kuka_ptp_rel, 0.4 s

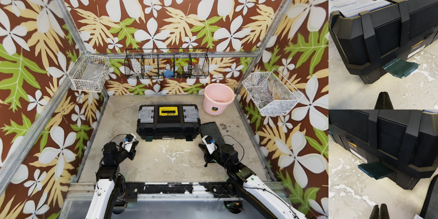R joints 27 29 8 -4 -10 -5, 211 -156 119, 70 56 -44, 63 -78 -1, 0. L joints 2 25 10 -11 32 17, 229 220 133, 76 -52 -40, -58 -82 -4, 0. Camera -110 45 874, 62 1 -78, 0 -100 -2

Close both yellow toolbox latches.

R: PTP_REL {A1 25.60, A2 21.22, A3 6.97, A4 3.19, A5 26.38, A6 20.21}
L: PTP_REL {A1 -37.81, A2 8.46, A3 2.34, A4 1.67, A5 -38.06, A6 -23.74}
